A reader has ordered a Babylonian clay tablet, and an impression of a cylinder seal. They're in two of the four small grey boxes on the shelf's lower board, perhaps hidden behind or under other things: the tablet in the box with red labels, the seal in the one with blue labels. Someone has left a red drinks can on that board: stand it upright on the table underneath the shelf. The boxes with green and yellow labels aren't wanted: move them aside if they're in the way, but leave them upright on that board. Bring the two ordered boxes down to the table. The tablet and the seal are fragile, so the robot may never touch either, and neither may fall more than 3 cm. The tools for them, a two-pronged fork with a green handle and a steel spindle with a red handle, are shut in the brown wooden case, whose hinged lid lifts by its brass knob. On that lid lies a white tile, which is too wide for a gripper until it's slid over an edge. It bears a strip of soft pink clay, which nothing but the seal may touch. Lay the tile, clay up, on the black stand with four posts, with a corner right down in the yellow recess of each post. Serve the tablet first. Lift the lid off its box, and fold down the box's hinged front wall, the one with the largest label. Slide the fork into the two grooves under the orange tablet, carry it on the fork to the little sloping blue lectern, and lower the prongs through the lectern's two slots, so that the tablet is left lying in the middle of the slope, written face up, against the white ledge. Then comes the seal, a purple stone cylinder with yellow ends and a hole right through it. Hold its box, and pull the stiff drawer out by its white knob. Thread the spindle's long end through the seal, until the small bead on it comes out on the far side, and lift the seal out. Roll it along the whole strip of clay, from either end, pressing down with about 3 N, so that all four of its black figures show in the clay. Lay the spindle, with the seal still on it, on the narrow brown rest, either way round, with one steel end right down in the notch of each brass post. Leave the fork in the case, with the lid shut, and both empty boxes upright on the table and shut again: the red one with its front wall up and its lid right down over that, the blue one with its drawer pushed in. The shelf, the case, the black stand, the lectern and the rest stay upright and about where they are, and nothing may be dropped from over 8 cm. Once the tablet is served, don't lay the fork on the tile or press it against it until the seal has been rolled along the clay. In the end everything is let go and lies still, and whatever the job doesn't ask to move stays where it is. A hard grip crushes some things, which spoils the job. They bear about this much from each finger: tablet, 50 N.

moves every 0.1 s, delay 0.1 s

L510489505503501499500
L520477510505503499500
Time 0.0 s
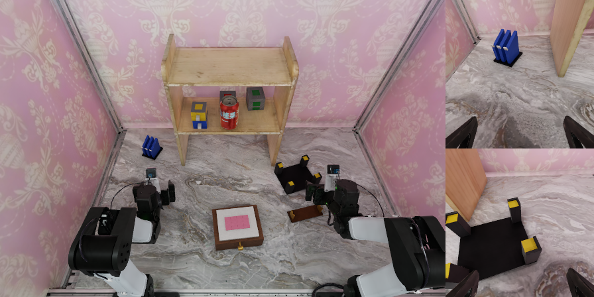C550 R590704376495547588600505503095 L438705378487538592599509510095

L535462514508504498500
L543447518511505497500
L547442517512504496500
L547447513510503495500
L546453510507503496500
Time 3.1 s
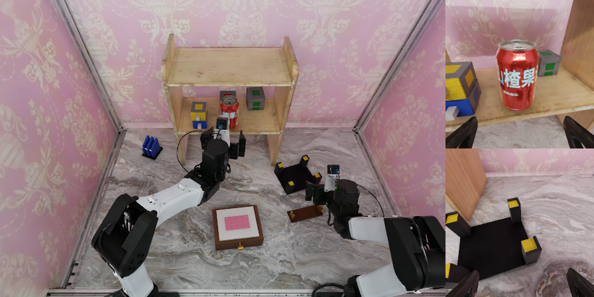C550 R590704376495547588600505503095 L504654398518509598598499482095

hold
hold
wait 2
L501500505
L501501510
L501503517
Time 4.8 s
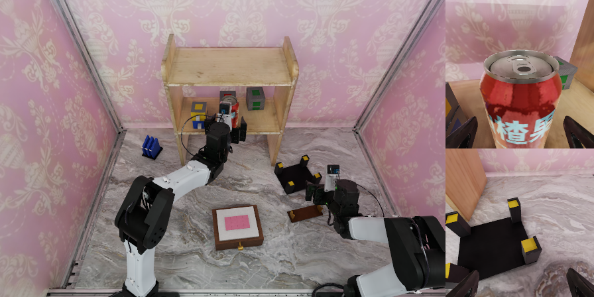C550 R590704376495547588600505503095 L506656416519508598598499481095

L501503507
L502503507
L502503507
L502503508
L501503506
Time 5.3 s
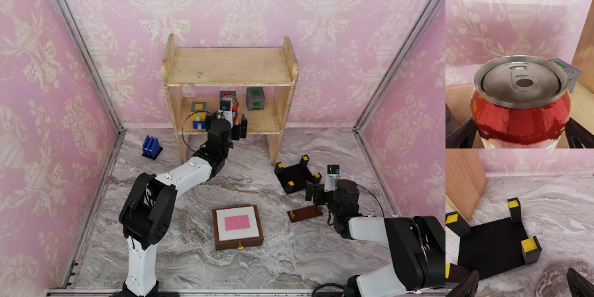C550 R590704376495547588600505503095 L507656419519509598598499481095

L501503504
L501503501
L501502500
L501502500
L501502500
L501502500
L501502500
hold
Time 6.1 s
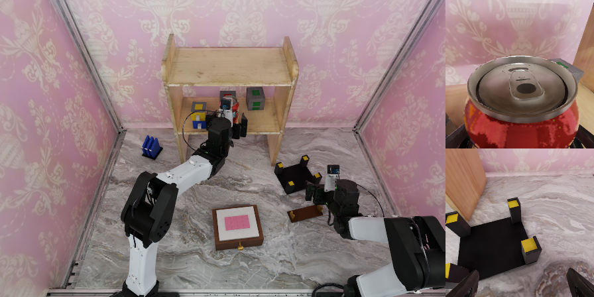C550 R590704376495547588600505503095 L507656420519509598598499481095

hold
hold
L500500500500500500465
L500500500500500500465
L500500500500500500482
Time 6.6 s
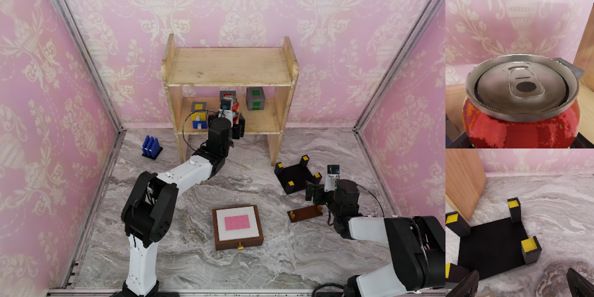C550 R590704376495547588600505503095 L507657420519509598598499481066

L501500500500500500494
L500500500500500500494
L500500500500500500494
L500500500500500500504
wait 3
L500496500
L500493500
L500489500
L500485499
L500486499
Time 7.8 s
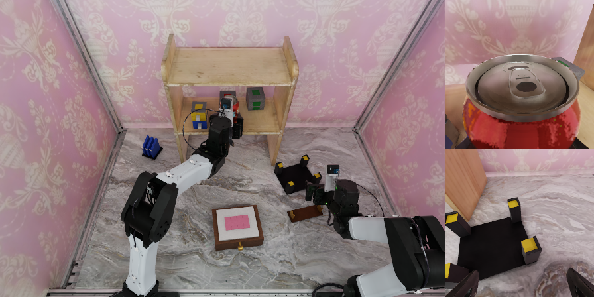C550 R590704376495547588600505503095 L507657420519511598598500481066

L499486499
L499486499
L499486499503500499500
L499486499503500499500
L499486499503500498500
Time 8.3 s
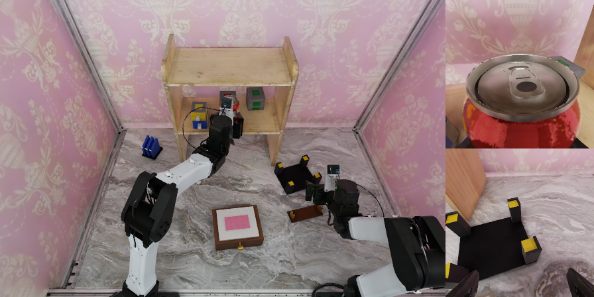C550 R590704376495547588600505503095 L507656421519512597598501481066

L499486499503500498500
L499486499503500498500
L500487498503500498500
L499487499503500498500
L499487499503500498500
L499487499503500498500
L500487499503500498500
L499488499503500498500
L500488499503500498500
L499488499503500498500
L499488499503500498500
L499489499503500499500
L499489499
L499489499
L499489499
L499492499
L500495500
